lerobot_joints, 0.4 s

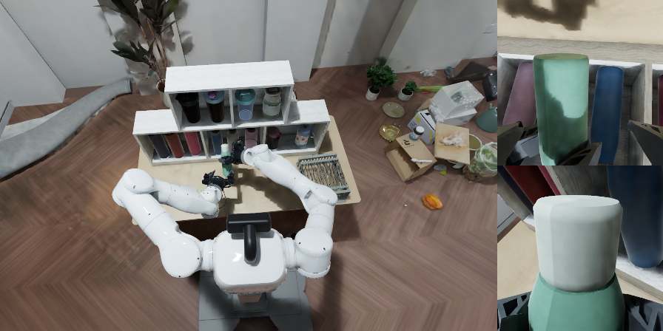R joints -35 -67 26 -81 85 40 -8, 535 107 179, 38 71 -59, 63 -67 -39, 50. L joints -18 -49 58 -127 70 40 -51, 461 116 180, 86 -17 -48, 10 98 -16, 78. Camera -185 7 1361, 50 -2 -87, -3 -100 0
{"right_j1.pos": -34.6, "right_j2.pos": -66.8, "right_j3.pos": 25.9, "right_j4.pos": -81.0, "right_j5.pos": 85.1, "right_j6.pos": 39.9, "right_j7.pos": -8.4, "right_grip.pos": 64, "left_j1.pos": -18.0, "left_j2.pos": -49.3, "left_j3.pos": 58.0, "left_j4.pos": -126.8, "left_j5.pos": 70.1, "left_j6.pos": 39.8, "left_j7.pos": -51.1, "left_grip.pos": 99}

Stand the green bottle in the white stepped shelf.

{"right_j1.pos": -41.0, "right_j2.pos": -53.4, "right_j3.pos": 26.7, "right_j4.pos": -93.1, "right_j5.pos": 82.0, "right_j6.pos": 28.3, "right_j7.pos": -16.2, "right_grip.pos": 12, "left_j1.pos": -30.0, "left_j2.pos": -29.1, "left_j3.pos": 79.0, "left_j4.pos": -121.8, "left_j5.pos": 89.0, "left_j6.pos": 33.2, "left_j7.pos": -29.1, "left_grip.pos": 99}
